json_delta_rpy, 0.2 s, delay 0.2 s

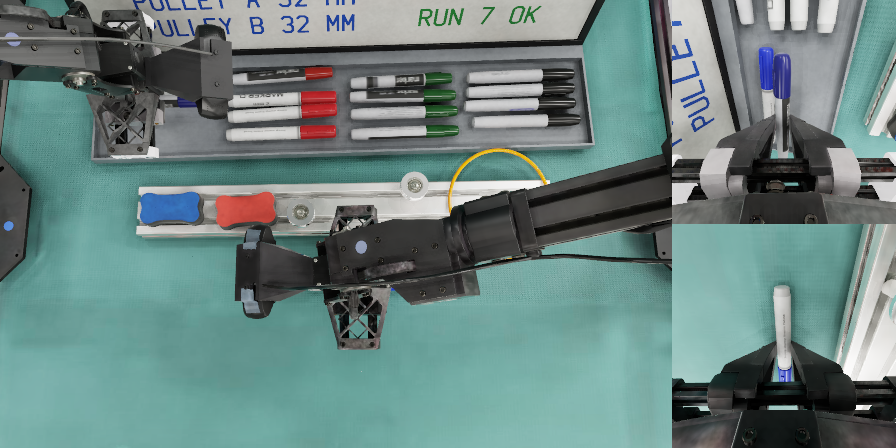R -71 -26 15, 0 -8 -100, 100 1 0, 13. L 147 226 56, 21 2 -98, -98 -2 -22, 13. Camera -130 1 681, 20 0 -98, 0 -100 -1

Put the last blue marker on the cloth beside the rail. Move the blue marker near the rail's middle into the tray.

{"right": {"position": {"x": 0.0, "y": 0.7, "z": -1.1}, "grip": 0.00}, "left": {"position": {"x": 0.6, "y": -0.2, "z": -4.4}, "rotation": {"roll": 0.2, "pitch": 0.1, "yaw": -0.1}, "grip": 0.00}}
